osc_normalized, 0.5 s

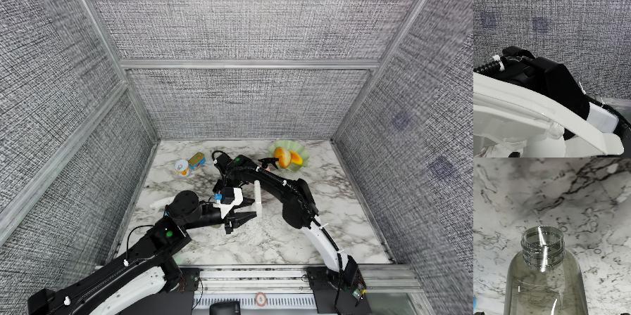R 299 119 60, -17 32 -93, -37 -90 -24, 82. L 140 13 336, 15 -99 0, -99 -15 0, 30. Camera -55 65 796, 64 0 -77, -1 -100 0

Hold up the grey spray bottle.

[-0.037, 0.031, -0.112, -0.006, 0.004, -0.005, -0.74, 0.011, 0.002, -0.002, 0.008, 0.008, 0.017, 1.00]
